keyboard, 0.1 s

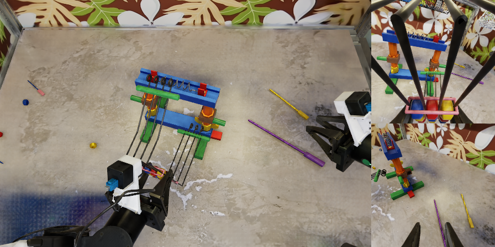R 263 535 281, -59 41 69, 76 1 65, 31. L -57 531 181, 44 19 88, 89 -24 -39, 43. Camera 720, -1 88 48, 100 1 0

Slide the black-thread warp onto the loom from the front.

L> a3 f11 w3 q1 j3 x43
